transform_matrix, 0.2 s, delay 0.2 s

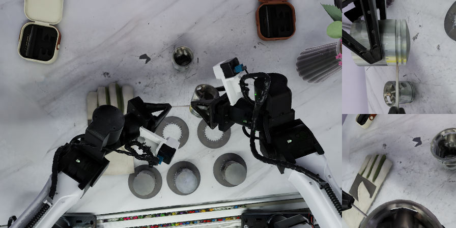R 344 -82 153, 32 73 -60, 50 -67 -55, 59. L 321 10 156, 42 -77 -47, -58 17 -80, 2. Camera 274 12 865, 5 -2 -100, -1 -100 2
right matrix: 0.806 0.496 0.323 0.344 0.122 -0.674 0.729 -0.082 0.579 -0.548 -0.603 0.153; gripper: 0.059
left matrix: -0.697 -0.582 0.420 0.321 -0.609 0.171 -0.774 0.010 0.378 -0.795 -0.474 0.156; gripper: 0.002

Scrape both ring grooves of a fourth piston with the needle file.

right matrix: 0.822 0.368 0.434 0.343 0.046 -0.804 0.593 -0.081 0.567 -0.468 -0.678 0.160; gripper: 0.019
left matrix: -0.633 -0.612 0.473 0.308 -0.696 0.182 -0.695 0.007 0.339 -0.769 -0.541 0.155; gripper: 0.000
